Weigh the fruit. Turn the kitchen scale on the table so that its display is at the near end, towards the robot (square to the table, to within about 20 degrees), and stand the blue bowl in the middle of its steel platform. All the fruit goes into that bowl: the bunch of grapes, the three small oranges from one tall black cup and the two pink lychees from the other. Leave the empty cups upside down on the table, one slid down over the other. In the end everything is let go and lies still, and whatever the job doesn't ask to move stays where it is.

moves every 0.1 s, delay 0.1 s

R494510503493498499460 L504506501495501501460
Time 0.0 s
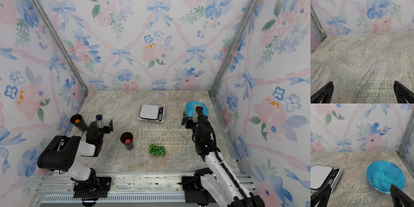C551 R551666365498523597600504501093 L409701374497527596600506501093

R489519506486495498460 L507512502490501502460
R477528521475492495460 L521518505481505503460
R465524535470488494460 L536517510476509504460
R456524549467486493460 L549516510470512505460
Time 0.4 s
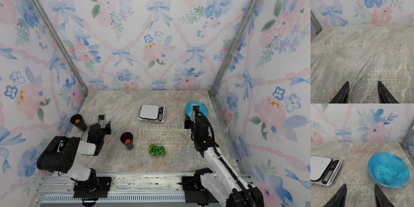C551 R548674369495539592600502504034 L413705374499538592600507498034

R454529552465486493475 L553522504465513506476
R454530550466487493493 L553523495461514508494
R454531549468487493500 L552522488458514509500
R456536544469487493500 L552518481457514510500
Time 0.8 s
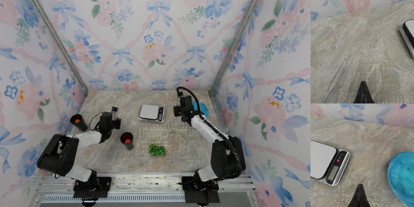C551 R533684390488570571598499518000 L432705381511561579597509479000

R459539540470488493500 L553513474456514510500
R461538538476489495500 L552506468456514511500
R463535538481490496500 L551502464456514512500
R469531534488492498500 L553497472464513510500
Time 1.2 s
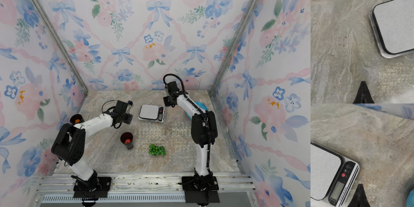C551 R519695410486585551596499528000 L452703382515585551592507460000

R474526533495494499500 L556493480471512508500
R484525518496496499500 L540504485479508506500
R490523509497497499500 L525514489485505505500
R493516502497498499500 L505524486488502505500
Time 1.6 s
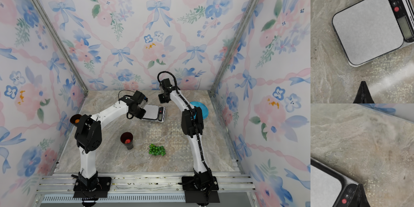C551 R512704421485587546595499532000 L472700383516594531585503447000

R494509500498498499500 L500523490491500503500
R493503501 L499513494494499502500
R494501500 L499507495495499501500
R494501499 L500505495496499500500
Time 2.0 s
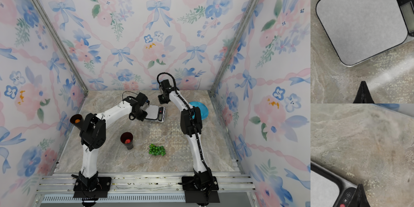C551 R512707422485588545595499532000 L473706381513596525584503446000

R495503498 L500504495496499500500
R495503498 L500503495496500500500
R496503498 L499503495496500500500
R498503498 L500503496497500500500
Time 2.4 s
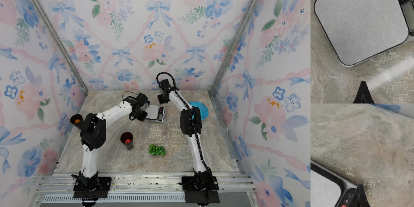C551 R511707422485588545594499533000 L473706381513596524584502446000

R500502498 L500501497
hold
hold
hold
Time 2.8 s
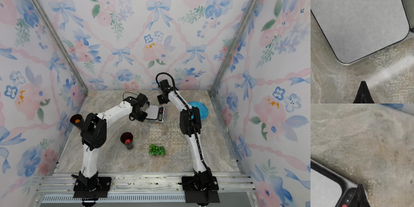C551 R510708421485589544594499534000 L473707380513597522584501446000

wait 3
R499505500499500500500 L503503505502500499500
R498511499498500499500 L507507509504500497500
R495520505499500500500 L507521508504500497500
R491528511 L506535506503500498500
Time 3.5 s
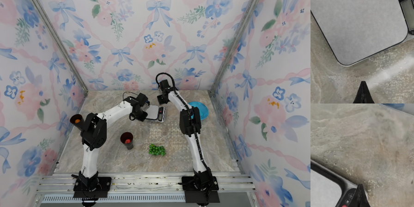C551 R510709422485589543594499534000 L474707381514596523584501446000

R492533511499500500500 L501544499499500501500
R493533510499500500500 L497545497496500503500
R503522483491501497500 L491529502496500503500
R511509462484502494500 L485515508495499504500
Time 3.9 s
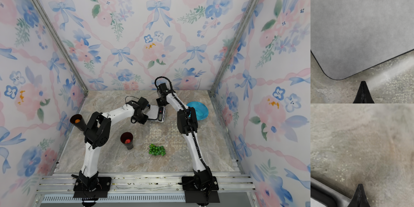C551 R509721423486591539594499534000 L474718381513597521584501447000

R511496462487501495500 L482504517498497502500
R510491463489501495500 L478498527500495501500
R507488464495500498500 L476499526500495501500
R504487465500499500500 L477501524500496501500
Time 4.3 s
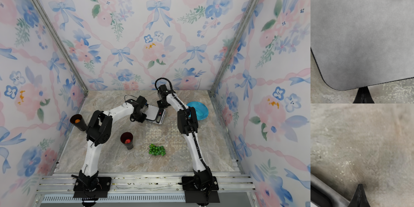C551 R512722416490594531594499534000 L469720386511598519587500451000

R501488460501498500500 L481503522499497502500
R496489460502497501500 L484504521498497502500
R491490461503496501500 L488503523499498501500
R488491460502495501500 L489503524499498501500
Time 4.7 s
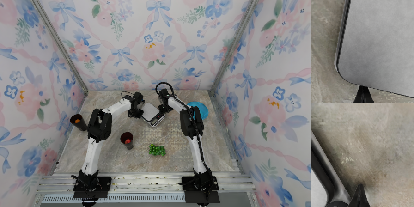C551 R514722403491596528593498536000 L463720394509598519590500456000

R485492460501494501500 L494502526500499501500
R483493459501493501500 L499501529501499500500
R482495460500493500500 L505500532504500499500
R481496460499493500500 L508499533506501498500
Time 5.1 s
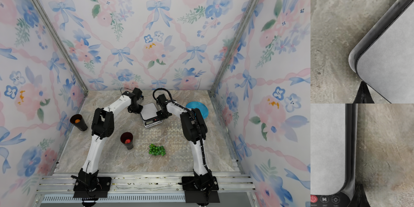C551 R510722390490596526590498543000 L462720404509597521591501459000

R483496471499494500500 L508499524506501498500
R487497480499496501500 L506499515505502498500
R499494484497498500500 L499498499500502500500
R509490482495498500500 L493496491497502501500
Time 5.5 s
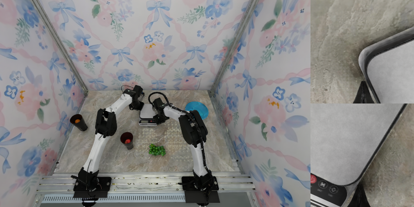C551 R505723383489596524587497548000 L464719411510596526592501460000

R511474483496499500500 L491481490498502501500
R513458485498500501500 L490465490
R510448489501500501500 L491452493502501499500
R507444495503501502500 L493441498505501498500
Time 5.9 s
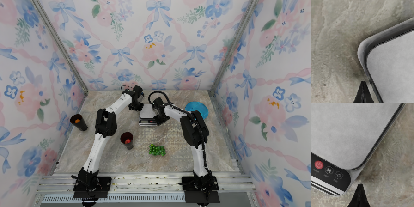C551 R506718379489597520587499550000 L463719409509597521591500459000

R505458498503501502500 L495449500506501498500
R506475496 L496462501505501498500
R507487494 L496476499503501499500
R507490495 L496483499
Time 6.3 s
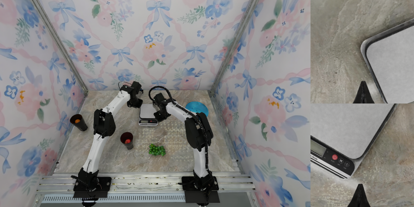C551 R505708380487596523587499550000 L463709409511596524591500459000

R506490497 L496483500
R505490497 L496483501503501499500
R504489498 L497483501503501499500
R503491498 L498486501
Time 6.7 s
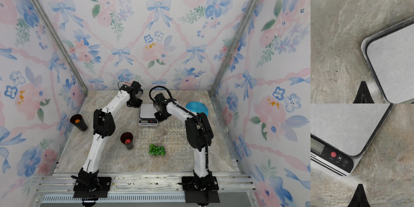C551 R506708379488597522587500550000 L462707409511596525591500459000

R502496498 L499493500
R501502498
R501505498 L500505499
R501505498 L500505499
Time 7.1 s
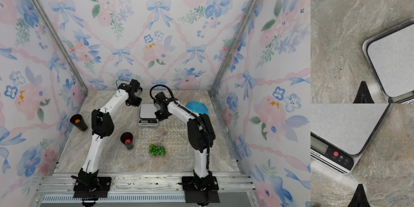C551 R507705379487596524587499549000 L461704409512596527591501458000

R501505498 L500505499
R501505499 L500505499
R501505499 L500505499
R500504499 L501503500
R500504499 L501502501
R500504500 L501502501
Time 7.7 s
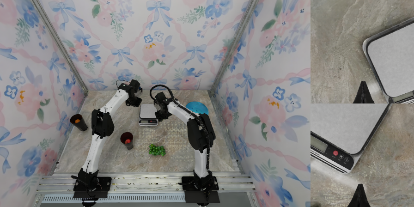C551 R507705379487596524587499549000 L461704408511596526591501458000

R500503500 L501502501
R500503500 L501502501
R512497497499500495540 L495497509505495501540
R525492494498500490540 L489492517511490502540
R551483497498500481535 L469485514517481504540
R573472503500501473511 L450472509522473506540
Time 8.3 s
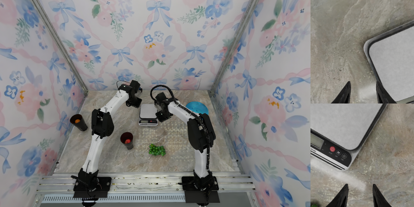C551 R510706377491597521587498549041 L460707409509596528592502461043

R587464513502501468505 L433461502530466507540
R593460520504500466500 L425456501537461508526
R584465522505500470500 L418464491541459508510
R575471522505500474500 L415472485543457509500
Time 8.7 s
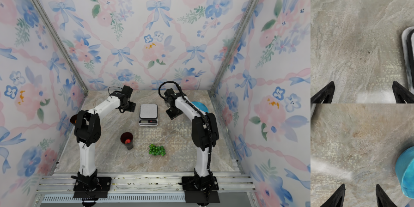C551 R535700381517596520585475546049 L440703401490589544598516490091

R554487516503500481500 L413477477544457508500
R537499512502499486500 L413475473546457508500
R522505508501499491500 L416474466547458507500
R513509507501498493500 L418474461547459507500
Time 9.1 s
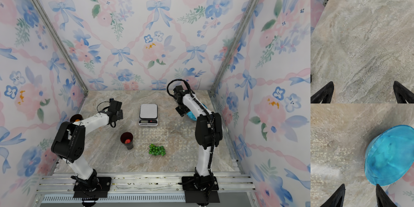C551 R552697385532592521582462543049 L414703386461569560592524532092

R508507505500499495500 L421479453543461508500
R506505505500499495500 L424484447539462508500
R505503505501499495500 L435484449533466507500
R505501504501500495500 L446484454529470506500
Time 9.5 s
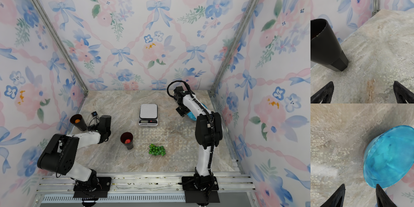C551 R552699386533592521580461545049 L391705367434546560572516567092

R505501504501500496500 L466481474523479504500
R505501503500500496500 L481482488517487503500
R504501502500500496500 L492484497512492502500
R503501502 L494489497508494502500
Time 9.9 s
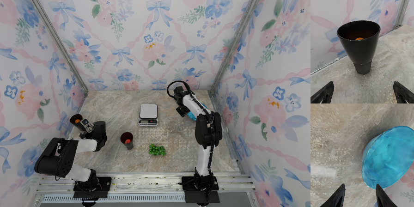C551 R553699386535591522580459545049 L381703358423533554559505581092

R501499502 L495493496505495502500
R501498502 L495495495504496502500
R500498501 L496497496502497502500
R499498501 L497499497
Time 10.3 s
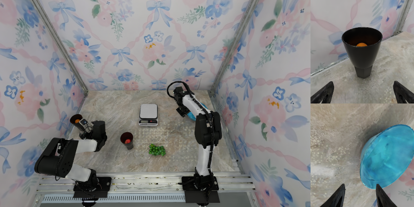C551 R554700386537590521579457545049 L380701358421530553556502583092

R499498501 L499499499
R499499501
R500498501
hold
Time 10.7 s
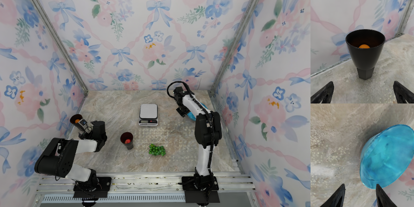C551 R554700386537590521579457545049 L380700358420528552555501584092

R499498501
R499499501
R499499501
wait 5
R499504506502499501500
R499508511504499502500
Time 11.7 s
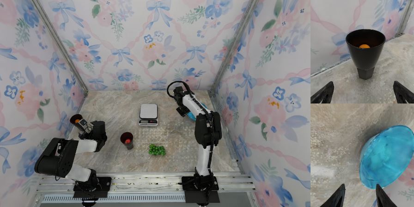C551 R554699387537590522579457544049 L380700357420528552555501584092

R501521513504499502500
R504533511502499503500
R509542502498499502500
R511543496495499501500
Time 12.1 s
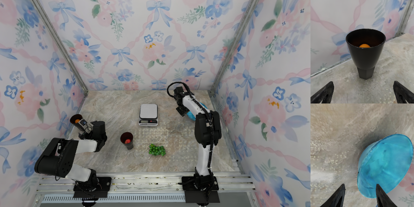C551 R555703391536589526579456543049 L380700357420529552555502584092

R508531496496500501500
R504520497
R501512497499500502460
R500510494498500502460
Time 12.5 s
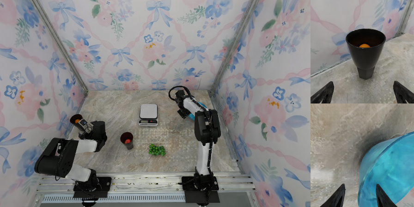C551 R558711391537590524578456544039 L380700357420529552555502584092

R499510493497500502470
R499510492497500502491
R499509492497500502495
R500509492497500501495
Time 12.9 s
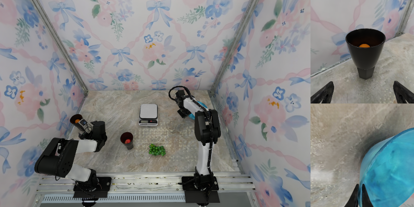C551 R558711391536590524578456544005 L380700357420529552555502583092

R500508490497500501495
R500507488495500501495
R500492484494500501495
R501478481493500501495
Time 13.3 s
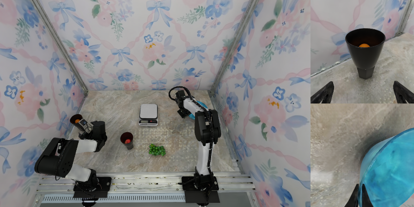C551 R558711391537590525578456544005 L380701357420529552555502583092

R492463488495495502495
R483450496499491503495
R460446505503478504495
R441446511507466504495
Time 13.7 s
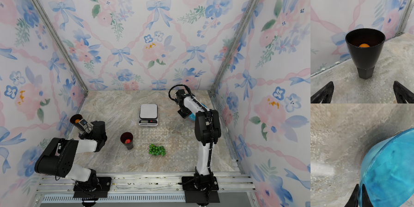C551 R556707388534592519577461550005 L380701357420529552555502583092

R422452510507455503495
R415457511507450502495
R416463510507449501495
R418466509508449501495
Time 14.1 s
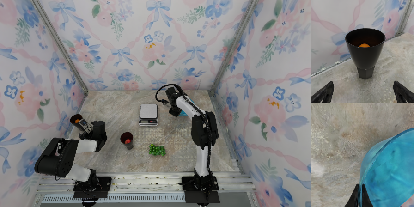C551 R534700388520593530551464578005 L380701357420529552555502583092

R418468506509448501495
R416470504509448502495
R416472504510449502495
R416474504511451503495
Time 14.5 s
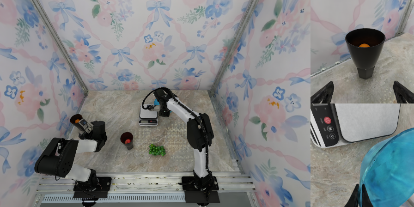C551 R510696386502593537506463593005 L380701358420529552555502583092

R438490503509464502495
R458501501507475501495
R479507503505487501495
R489512503504493501495
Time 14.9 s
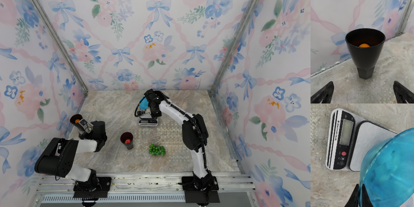C551 R493696384488591539474459588005 L380701358420529552555502583092

R492508504503496501495
R492501505504497502495
R491494507504498503495
R491492507504499503495
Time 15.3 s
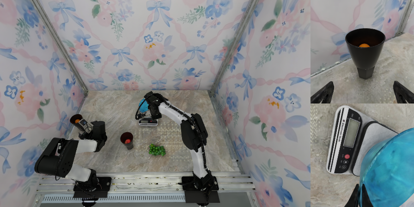C551 R493701384488592538470461587005 L380701358420529552555502583092

R492491506504499503495
R492491506504499503495
R492492505504499502495
R494492504503499502495
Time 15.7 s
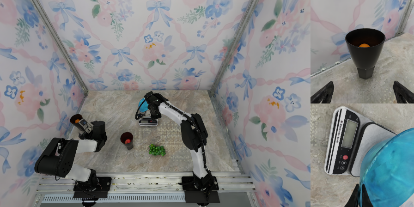C551 R493701385487591539470459586005 L380701358420529552555502583092

R495493503
R497494502
R497494502
R498495501
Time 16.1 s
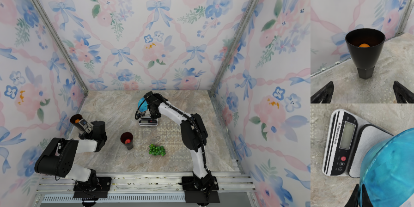C551 R492700385486591540470458586005 L380701358420529552555502583092

R498495502
R499496501
R500497501
hold
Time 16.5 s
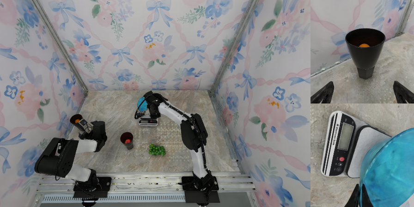C551 R491699386485590541470457585005 L380701358420529552555502583092

hold
hold
R499498497497500502495
R497496495495501504495
R497498497495501505495
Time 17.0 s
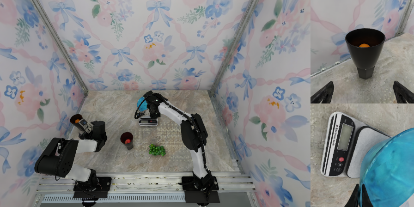C551 R490699385484590540470457585005 L380701358420529552555502583092

R499504500495502506495
R503514498495503503495
R505520496495503501495
R504520496496502500495
